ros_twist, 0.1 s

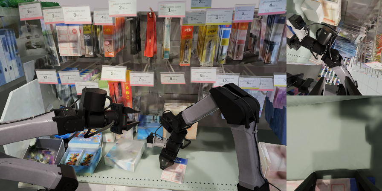R 272 -29 14, 8 32 -95, 97 -25 0, 66. L 181 85 285, 64 -73 -24, 34 -1 94, 35. Camera -484 -8 642, 92 9 -38, 10 -99 0

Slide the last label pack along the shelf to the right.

right_twist: {linear: {x: 0.010, y: -0.059, z: 0.004}, angular: {x: 0.03, y: -0.03, z: -0.58}}
right_gripper: {position: 0.066}
left_twist: {linear: {x: 0.000, y: 0.000, z: 0.000}, angular: {x: 0.00, y: 0.00, z: 0.00}}
left_gripper: {position: 0.036}
